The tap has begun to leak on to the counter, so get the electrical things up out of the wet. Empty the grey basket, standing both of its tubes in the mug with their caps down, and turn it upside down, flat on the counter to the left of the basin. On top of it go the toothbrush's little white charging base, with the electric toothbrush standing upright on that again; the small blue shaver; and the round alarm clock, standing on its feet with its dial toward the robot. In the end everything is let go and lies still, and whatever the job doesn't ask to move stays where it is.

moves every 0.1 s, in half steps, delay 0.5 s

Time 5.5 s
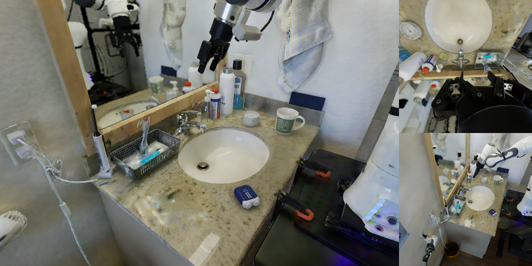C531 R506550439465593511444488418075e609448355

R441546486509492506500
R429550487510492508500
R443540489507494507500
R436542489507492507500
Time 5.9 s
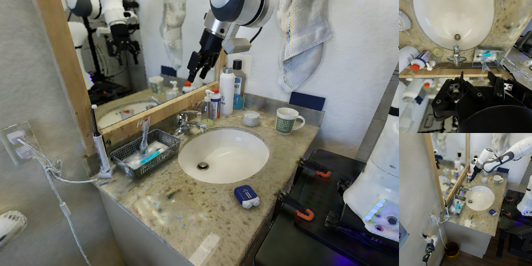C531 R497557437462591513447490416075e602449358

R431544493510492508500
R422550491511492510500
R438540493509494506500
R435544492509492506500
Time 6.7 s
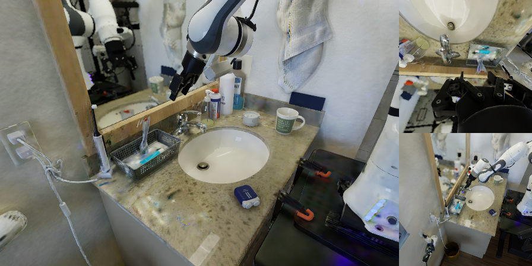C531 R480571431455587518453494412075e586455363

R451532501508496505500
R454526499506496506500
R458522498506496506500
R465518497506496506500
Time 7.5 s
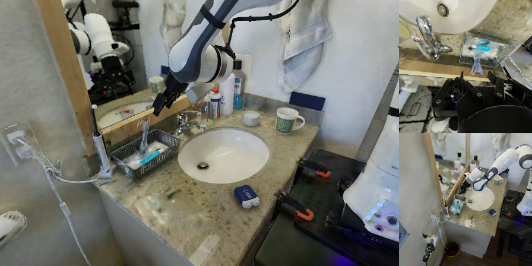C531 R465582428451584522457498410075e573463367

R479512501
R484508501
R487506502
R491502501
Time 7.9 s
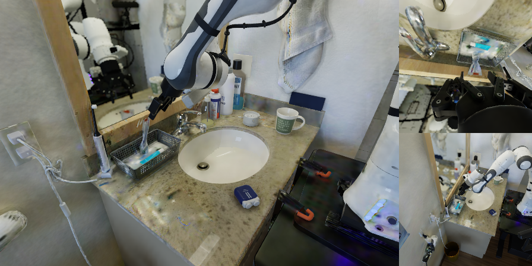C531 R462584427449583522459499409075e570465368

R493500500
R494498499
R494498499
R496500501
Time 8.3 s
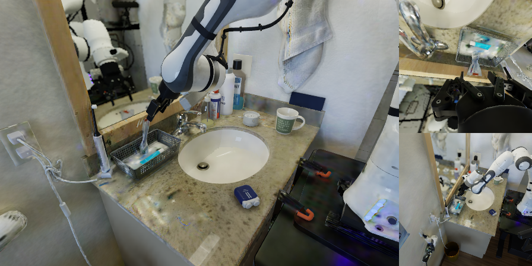C531 R460585427449583522459499409075e569467369

hold
hold
hold
hold
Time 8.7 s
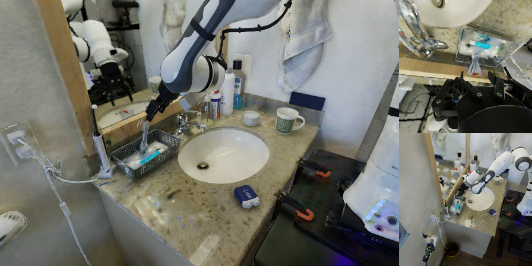C531 R459585427449583523459499409075e568467369

hold
hold
R491506501501504502500
R483514504501506502500
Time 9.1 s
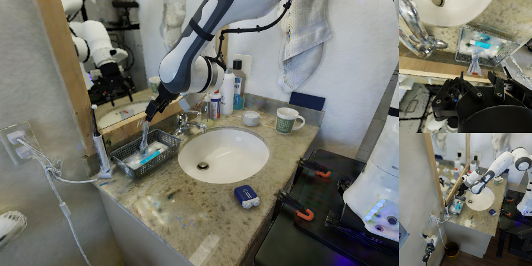C531 R459586427448582523459500409075e568467369

R471534510500506500500
R462550515500506500500
R459560522500508500500
R457564526500508500500
R461556525498506501500
R465546523
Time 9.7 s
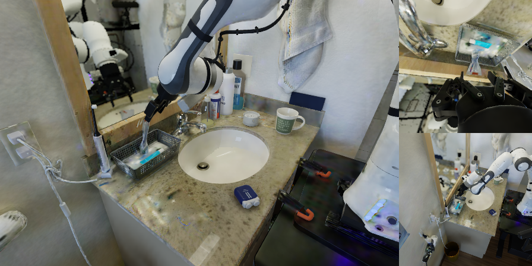C531 R457587427448582523459500409075e566469369

R473530517
R481520515
R488510510
R494504509
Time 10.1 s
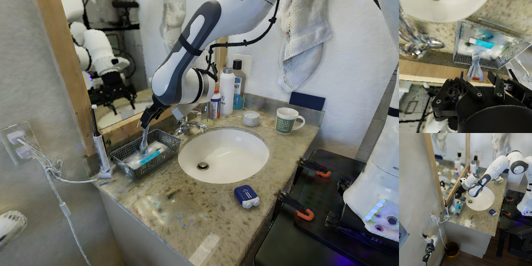C531 R453594429449582524458501409075e561475371

R497500507
R499498506
R501498504
R502500503
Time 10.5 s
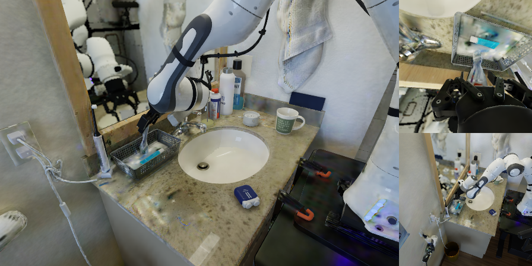C531 R449600431449582524458501409075e557480372

R502500503498504501460
R502500503500502500460
R501500502500502500460
R500500500502500499460
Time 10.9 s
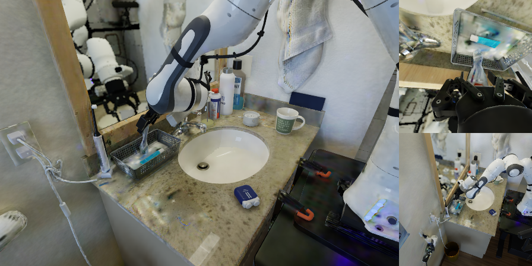C531 R448600431448582524458501409075e556481373

R502502499502500499460
R503502501502498499460
R503502501502500499460
hold
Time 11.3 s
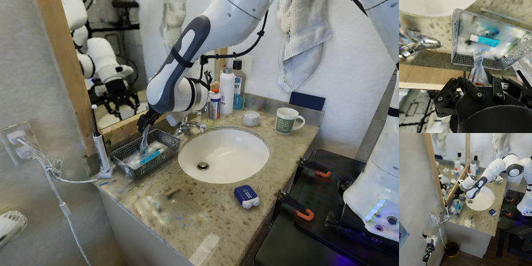C531 R449600432448582525456499410059e556481373

hold
hold
hold
R512474490
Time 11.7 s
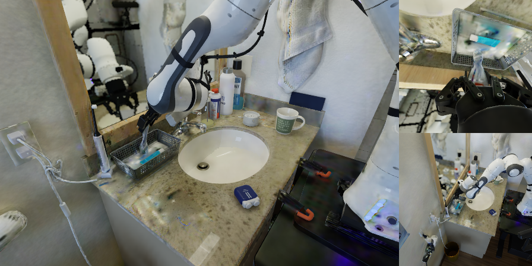C531 R448600432448582525456499410055e556481373

R522446483
R533420474
R542396465
R539412465
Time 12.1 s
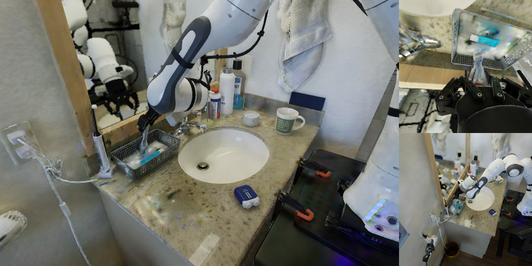C531 R448600432449582525456500410055e556480372

R536440467493498497490
R532468472492498495490
R527486480492498495490
R522492483495498496490
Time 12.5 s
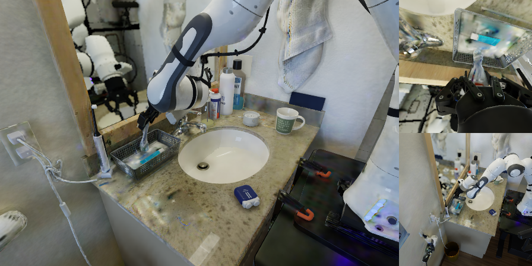C531 R449594432448581527455502410055e558477370

R518490484495498496490
R512486485
R507486488
R503488493
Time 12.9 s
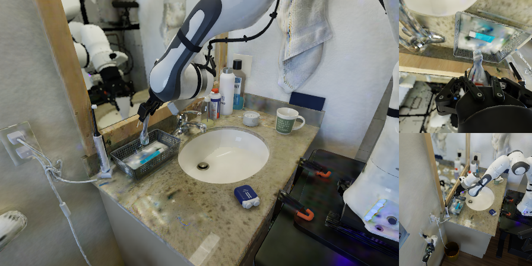C531 R452587430448581527455501410055e562472367

R502496496
hold
R498506501
R497504502
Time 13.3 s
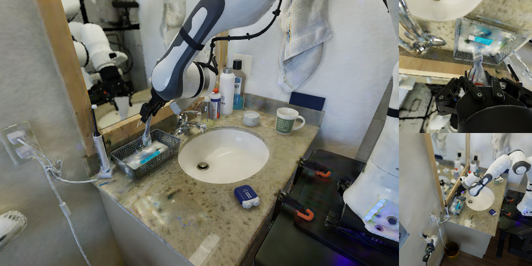C531 R453587428449582526456501410055e563471366

R496502505
R496502505
R495502503
R495502503
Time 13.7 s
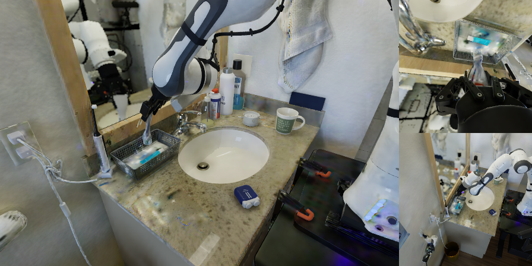C531 R454585427449582525456500410055e564469366

R495502503
R495502503
R524468489
R553432475
R580420472
R598416472
R607426473
R614446488
R617462500
R619474511
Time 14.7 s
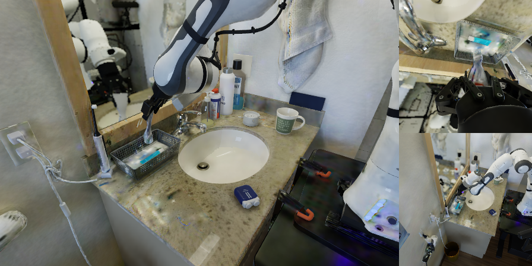C531 R457581427449582526456501410055e568466364

R594480508
R590478510
R588478510
R597476513
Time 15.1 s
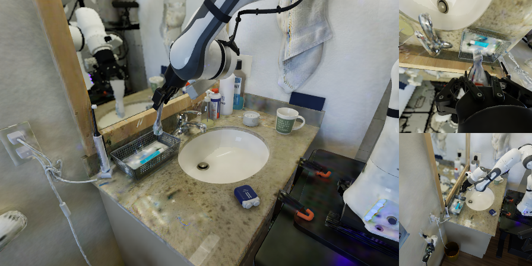C531 R470573426449582526455500411055e579458361

R580478510
R583476510
R586476511
R594476513
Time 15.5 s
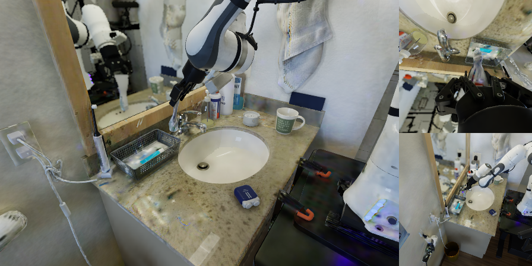C531 R482572429450582526455500411055e586454362

R578476509
R580476510
R583476510499498503490
R594478515
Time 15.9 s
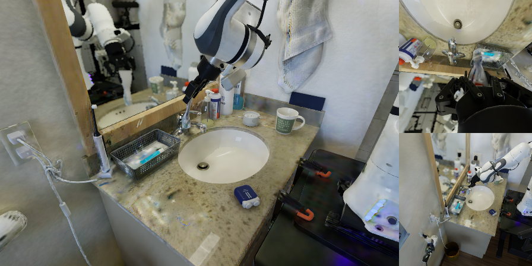C531 R495571434450583526454500411055e593452360

R580480512
R581480514
R584480515502500503490
R592480516
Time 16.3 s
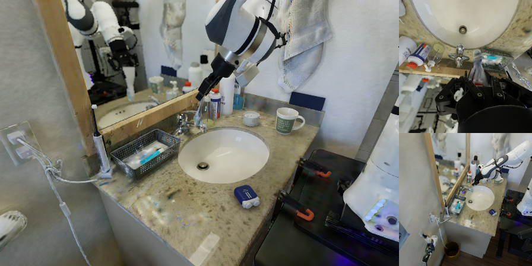C531 R505570437450583526455500411055e598450358

R575480513
R578482514502502503490
R579482515
R589484519501504504490
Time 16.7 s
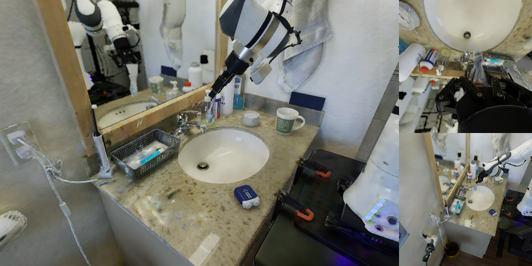C531 R517569440450583526454500411055e604449356

R574484514
R577484516502502503490
R579484518502504503490
R588486521502504503490
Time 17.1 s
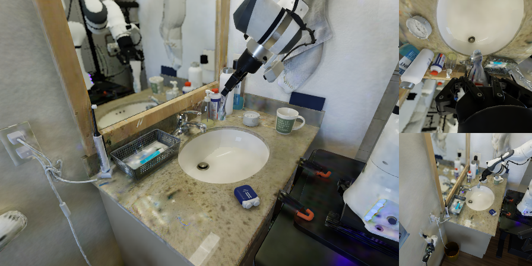C531 R528569444451583527452500412055e608448353

R573486517
R577486519504502502490
R580486520504502502490
R587486524504504502490
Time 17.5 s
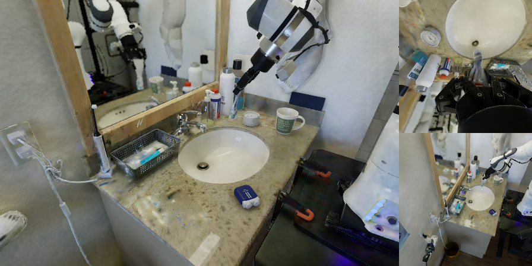C531 R540569448452583528449499414055e612447352

R574486518
R577486519504502502490
R580486520506502501490
R587488524504502499490
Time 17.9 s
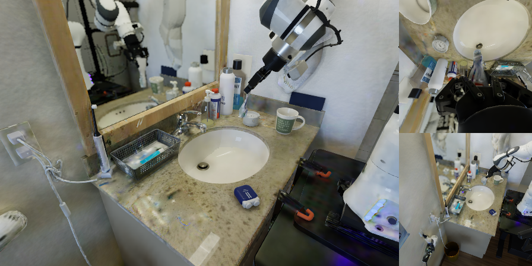C531 R552569452453583530445499417055e616447350

R572488520
R575488520504500502490
R579486522504502502490
R588486529506504501490
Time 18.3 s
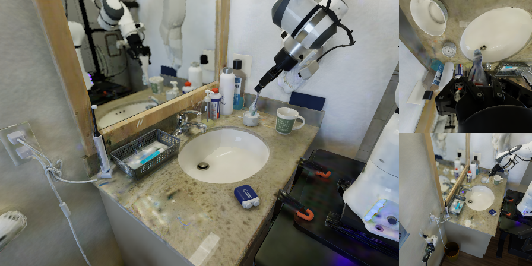C531 R563570456454583532442498419055e618447350

R573484524
R572484527506502501490
R576482532506502501490
R582482537506502501490
